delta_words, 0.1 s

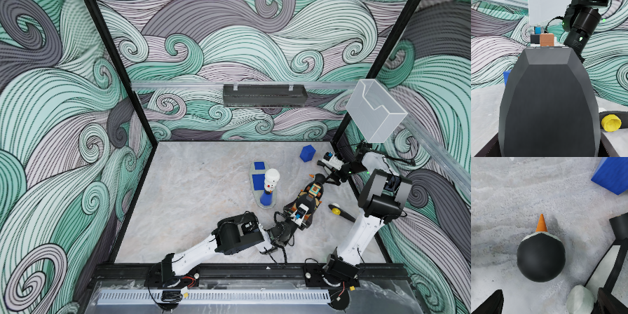R 480 787 565, -35 88 32, 64 -3 77, 80. L 306 774 386, 64 -14 76, 76 1 -65, 78. Camera 869, 0 75 66, 100 0 0

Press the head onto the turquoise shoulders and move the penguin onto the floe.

R left 9 down 5 near 2 tipleft 2 close 1 L right 0 close 41
